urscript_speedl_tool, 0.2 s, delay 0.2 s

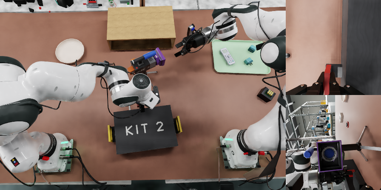R 184 847 558, -88 11 -46, 11 99 2, 90. L -13 972 276, 0 100 0, 14 0 -99, 11. Camera 1048, 0 94 33, 100 0 0

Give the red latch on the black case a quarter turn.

speedl(in_tool([0.006, 0.017, 0.021, 0.11, -0.01, -0.02]), a=5) # right
rq_move(0) # right
speedl(in_tool([0.000, 0.000, 0.000, 0.00, 0.00, 0.00]), a=5) # left
rq_move(255) # left
